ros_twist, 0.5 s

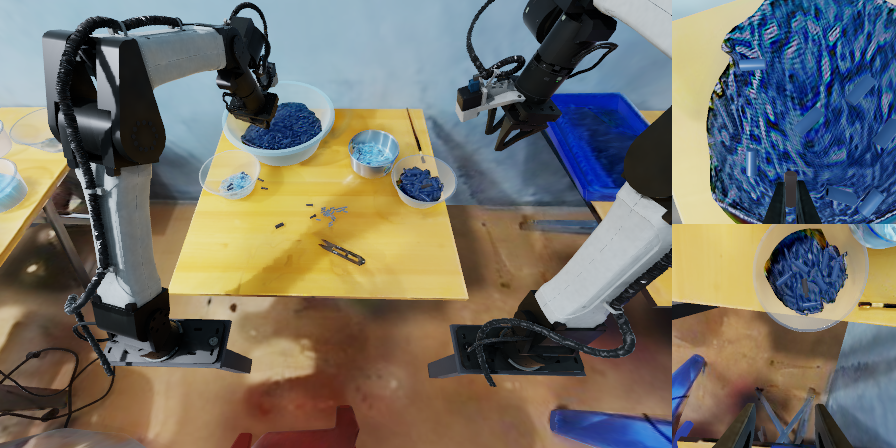R 337 -286 191, -2 13 -99, 99 11 0, 41. L 507 196 80, 34 -7 -94, -25 -97 -2, 8. Camera -79 0 551, 52 2 -85, 2 -100 -1

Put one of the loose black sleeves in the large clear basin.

right_twist: {linear: {x: 0.000, y: 0.000, z: 0.000}, angular: {x: 0.00, y: 0.00, z: 0.00}}
right_gripper: {position: 0.042}
left_twist: {linear: {x: 0.001, y: 0.000, z: 0.000}, angular: {x: 0.00, y: 0.01, z: 0.01}}
left_gripper: {position: 0.000}
